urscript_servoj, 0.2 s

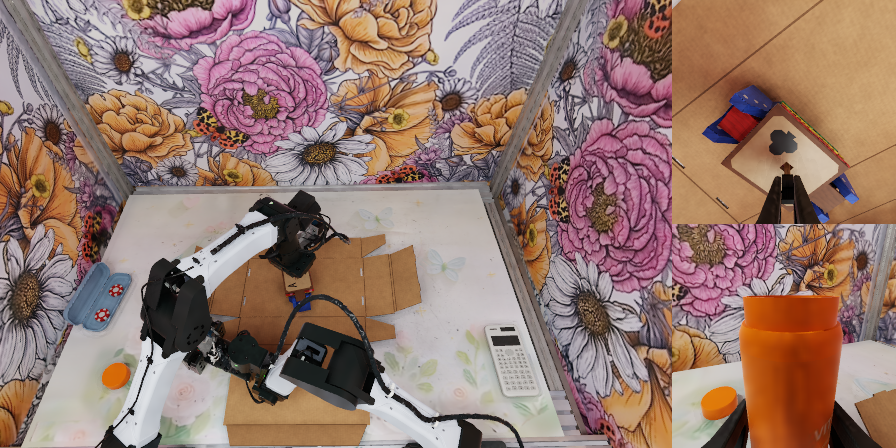R joints 67 145 76 77 0 0, 238 270 107, 38 91 15, 92 -38 1, 53. L joints -35 134 122 -71 0 0, 399 23 83, 11 -8 -99, -58 -82 0, 7. Camera -119 -69 897, 63 -1 -77, -2 -100 0
servoj([1.1765, 2.5223, 1.3342, 1.3413, 0.0010, -0.0066]) # right
rq_move(108) # right
servoj([-0.6137, 2.3358, 2.1367, -1.2332, 0.0039, 0.0015]) # left
rq_move(234) # left

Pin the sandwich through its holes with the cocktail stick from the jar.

rq_move(222) # right
servoj([-0.6133, 2.3677, 2.1515, -1.2464, 0.0047, 0.0039]) # left
rq_move(248) # left
